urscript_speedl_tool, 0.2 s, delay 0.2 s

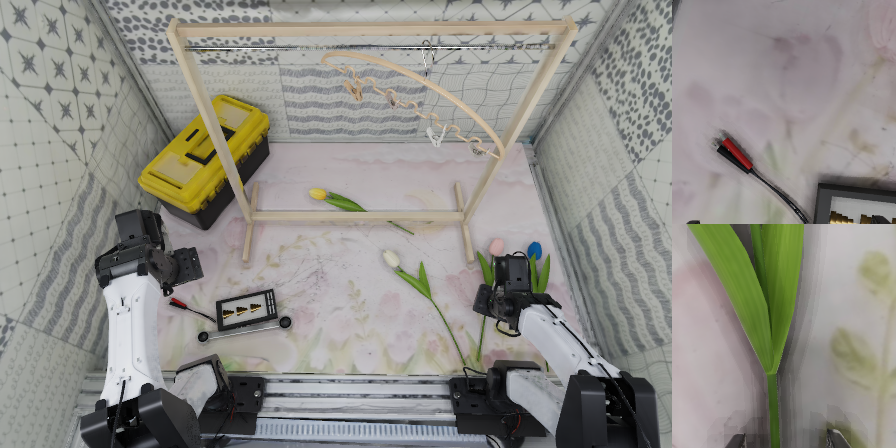R 366 904 302, 14 93 35, 93 -1 -36, 37. L -355 761 326, -13 93 35, 94 1 34, 76. Camera 921, -1 86 51, 100 1 0

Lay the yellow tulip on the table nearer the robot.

speedl(in_tool([-0.001, 0.018, -0.201, 0.00, 0.02, 0.01]), a=5) # right
rq_move(152) # right
speedl(in_tool([0.104, 0.139, 0.047, -0.13, -0.19, 1.35]), a=5) # left
rq_move(102) # left
